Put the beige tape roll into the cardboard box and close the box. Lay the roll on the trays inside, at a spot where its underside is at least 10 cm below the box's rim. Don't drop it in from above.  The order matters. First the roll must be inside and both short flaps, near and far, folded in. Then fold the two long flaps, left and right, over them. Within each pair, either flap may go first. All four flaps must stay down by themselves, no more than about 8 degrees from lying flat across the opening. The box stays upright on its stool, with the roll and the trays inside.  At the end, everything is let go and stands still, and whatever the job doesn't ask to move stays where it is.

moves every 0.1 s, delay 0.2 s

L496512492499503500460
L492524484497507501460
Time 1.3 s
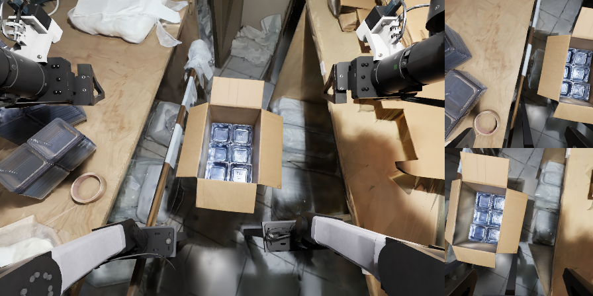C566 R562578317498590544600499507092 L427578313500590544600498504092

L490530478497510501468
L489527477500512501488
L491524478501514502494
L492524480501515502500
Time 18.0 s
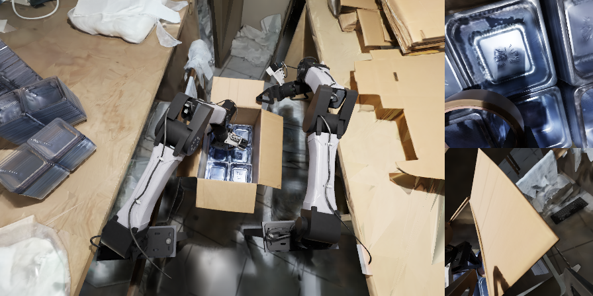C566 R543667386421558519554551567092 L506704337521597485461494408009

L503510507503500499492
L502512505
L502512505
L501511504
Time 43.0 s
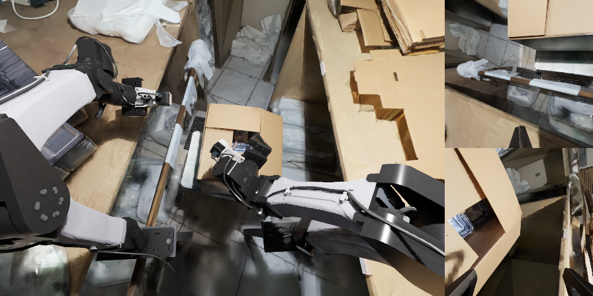C566 R523638313518545588537415536092 L447625343537583542496547412000

R523502497499506500500
R522501498500506500500
R519503497500506499500
R516505496500505498500
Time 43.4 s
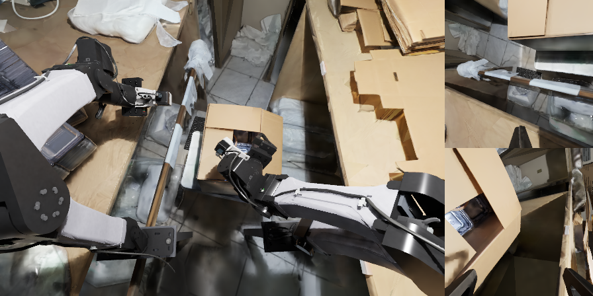C566 R526637313519546587540416536092 L447625343537583542496547412000

R515506496500505498500
R513504497501504498500
R513504498501504499500
R513503498502504499500
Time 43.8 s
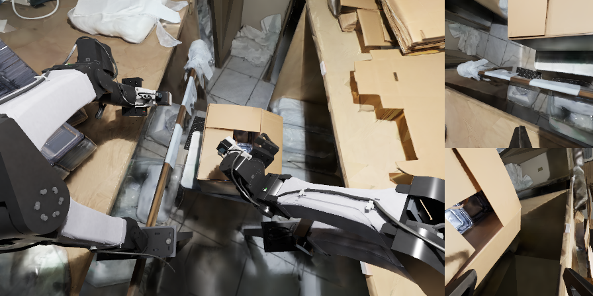C566 R526637312519547586540416537092 L447625343537583542496547412000

R511502498502504499500
R507499500502503500500
R504496502503503500500
R503496502503502500500
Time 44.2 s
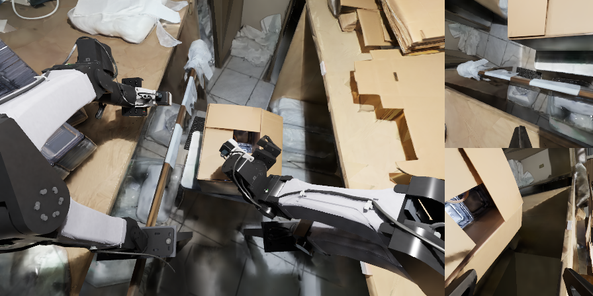C566 R529639311521548585539416538092 L447625343537583542496547412000

R502497501
R501498501
hold
hold
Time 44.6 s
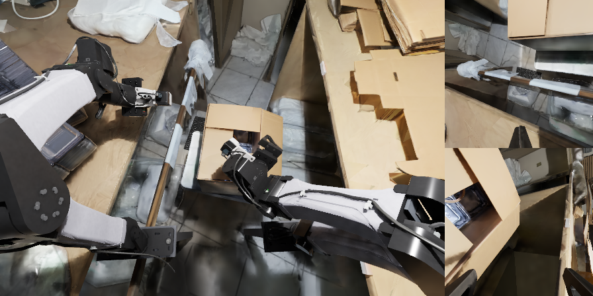C566 R530638312523546586540415535092 L447625343537583542496547412000

hold
hold
hold
R512495501498503503500 L513503494500500500540
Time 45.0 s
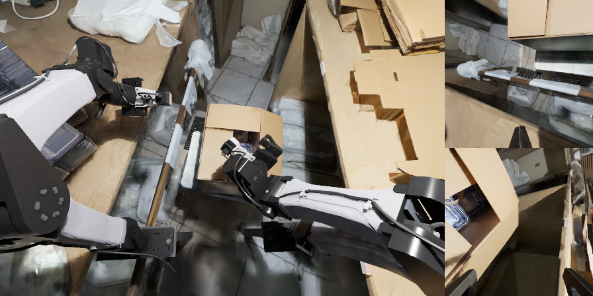C566 R530638312523546586541415534092 L447625343537583542496547412000

R524489503497506506500 L527506488500500501540
R533486504495508509500 L537509483500500502540
R524495499492504506500 L533509485499499501540
R523502497488501504500 L529510487499496502540
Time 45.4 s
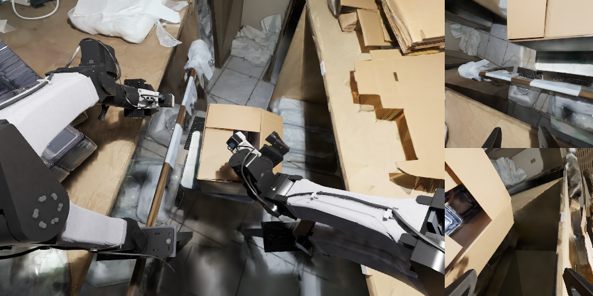C566 R537632315527544586551418526092 L453626340537583542492548413046

R524504497486500505500 L529512487499495502527
R530497500487502508500 L533514483498495503511
R518497500490500507500 L528511487499496502500
R513495502490498508500 L526510488499494502500
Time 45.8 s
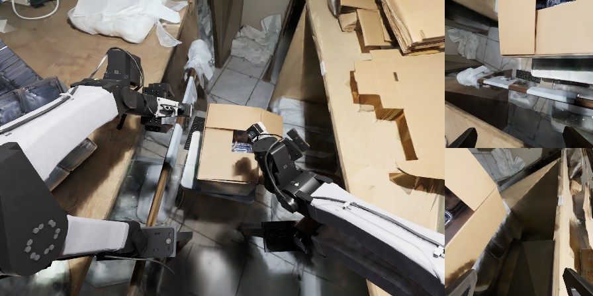C566 R549629315533550580560423523092 L464628335535584541489548413091

R515493504490498509500 L527511487500494502500
R523487506491501512500 L532513484500494502500
R514487506493498510500 L527510487500495501500
R511489506493497511500 L525510489500494501500
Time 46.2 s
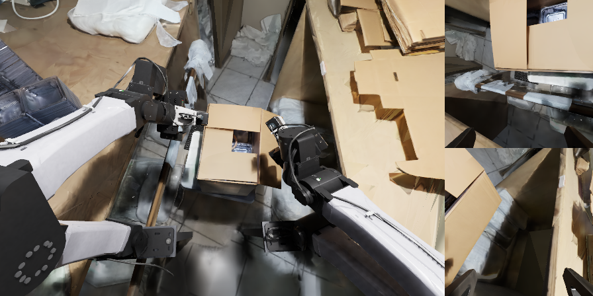C566 R560627315537557573568430521092 L475630330533585541487547413091

R513490506492497512500 L526510489500493502500
R521486507493499514500 L531512485500493503500
R512487508495497511500 L526511486500494502500
R510490509494496512500 L523513487500493502500
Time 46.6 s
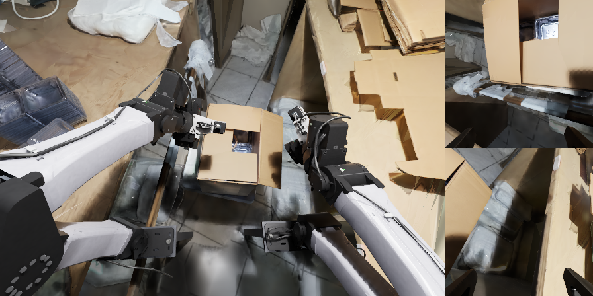C566 R571623316538563568576437516092 L486632325532585541486547413091

R511492509493496513500 L524516487500493503500
R521487510494499515500 L530518485500493503500
R513487509496497512500 L525519487499495503500
R511488510496496513500 L523521488498493504500
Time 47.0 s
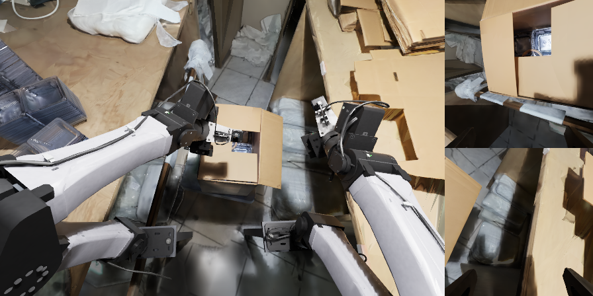C566 R581620317537569562582445512092 L497632320531585543485549414091

R513489510495497514500 L524521488499493504500
R521487511495500516500 L531520487500493504500
R513488510497499513500 L528514491501495502500
R512490510497498514500 L529511494502493501500
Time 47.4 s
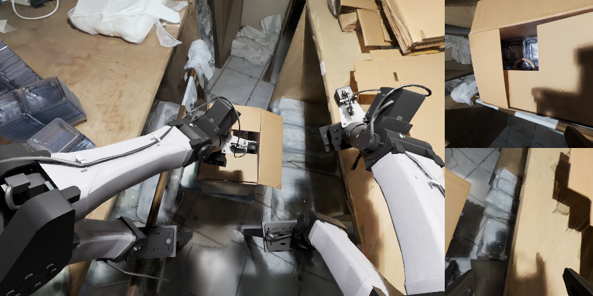C566 R591616318535575556588453508092 L505638313527587540482546413091

R514491509496499515500 L530511493502493502500
R524488511496501516500 L535515490502493503500
R515490510498500514500 L529515491502495503500
R499495508499496511500 L525517490502494503500
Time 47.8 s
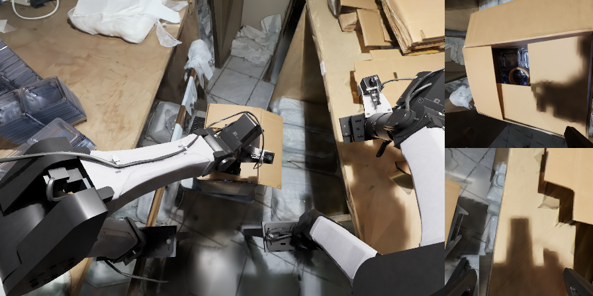C566 R601612320532580551592462502092 L516640308526587542482547413091

R487500505499494509500 L525519490502494504500
R486500505499493508500 L531522488502494504500
R488499507500494507500 L525520489502495504500
R489497508501494506500 L521523488502494505500
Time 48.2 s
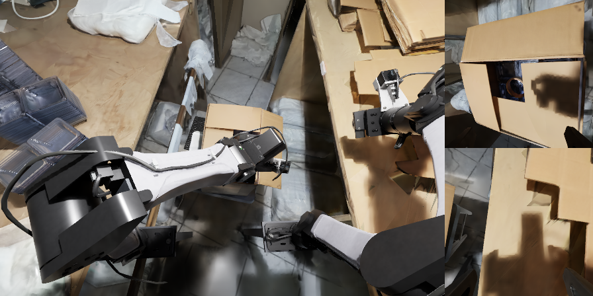C566 R604611320530582549594466500092 L526644303524587543481547414091

R490497508501494506500 L520526489503494506500
R491498507501495505500 L525531488503494507500
R492499505501496504500 L517529489502495507500
R494501502501497502500 L512534490503495508500
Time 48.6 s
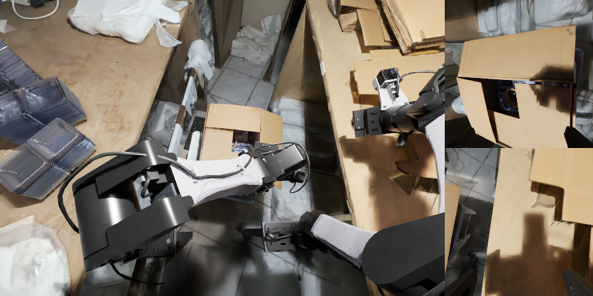C566 R602611321525582551595469503092 L536649299523587544480549415091

R497501501 L508539493505495509500
L510545493506495510500
L506552496508496511500
L504552499510496510500
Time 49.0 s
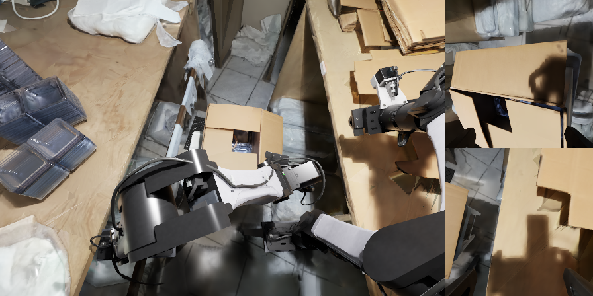C566 R601611322522583552596471505092 L542657295518587546478549416091

L499538503509496507500
L497534509510496505500
L497531511511496504500
L498536513512497504500
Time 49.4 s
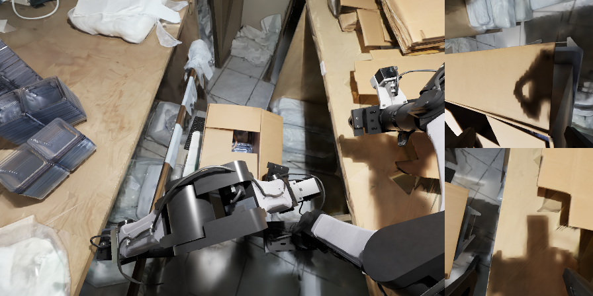C566 R601611322522583552596471505092 L543670293510586551473551419091

L495542511512498506500
L497532514513496504500
L502521518514495501500
L506511522515495499500
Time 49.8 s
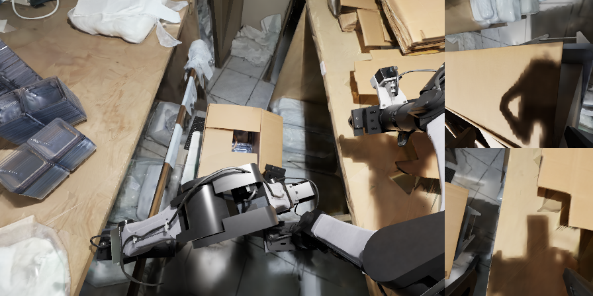C566 R601611322522583552596471505092 L543679296507582557473557422091

L506508524516494498500
L504504517513491492500
L502501510510490487500
L505491505506488481500
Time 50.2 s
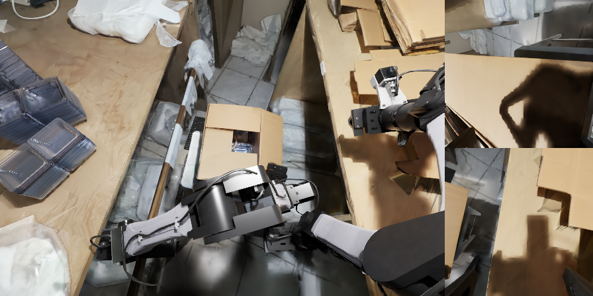C566 R601611322522583552596471505092 L547680301509575566478566428091

L508483504504487477500
L511470502501488474500
L514458502500488470500
L513447501500489468500
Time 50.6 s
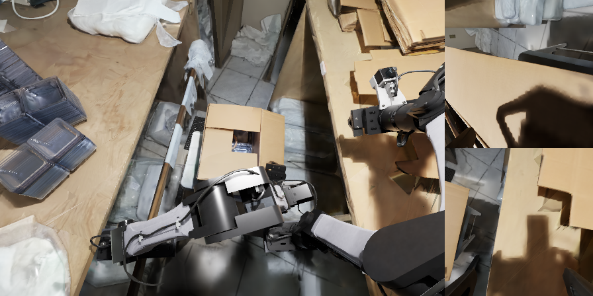C566 R601611322522583552596471505092 L548679301514573567494568427092

L510444501500489467500
L501446500503488469500
L493449499504488471500
L492459499505489477500
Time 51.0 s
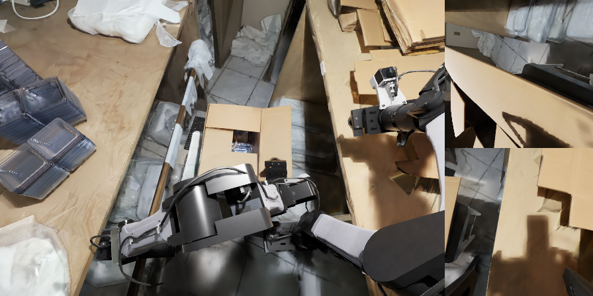C566 R601611322522583552596471505092 L550664300527568568517566427092

L487459502507489480500
L484457503508488482500
L483462503508489485500
L476465506508489487500
